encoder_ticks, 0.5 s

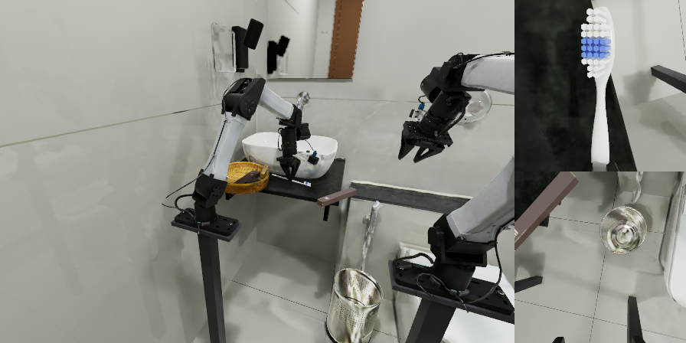R joints 14 63 70 -72 -7 8, 228 -230 225, 37 22 -90, 17 -97 -17, 39. L joints -24 118 91 -66 10 81, 331 128 59, -12 -13 -98, -96 26 8, 9. Camera -502 -73 429, 86 36 -38, 39 -92 0
2208,2770,2840,1234,1968,2134,39,1773,3392,3087,1292,2161,2966,9

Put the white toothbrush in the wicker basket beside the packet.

2208,2770,2840,1234,1968,2134,40,1861,3238,3094,1216,2133,2785,7
